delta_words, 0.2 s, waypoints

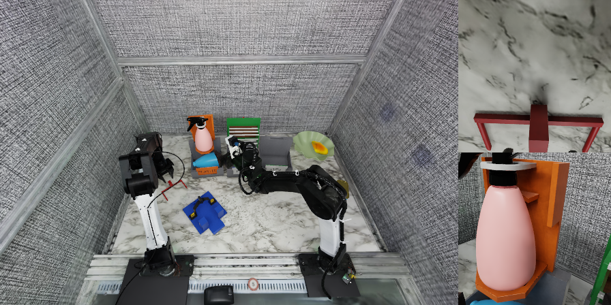R -32 628 586, -61 -1 79, 79 -6 61, 92. L -321 803 533, 15 97 -18, 77 0 64, 36. Camera 856, -1 75 66, 100 2 0

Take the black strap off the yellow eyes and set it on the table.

R right 1 up 2 near 5 tipaway 1 ccw 1 open 1 L right 25 up 39 near 25 tipnear 1 open 1
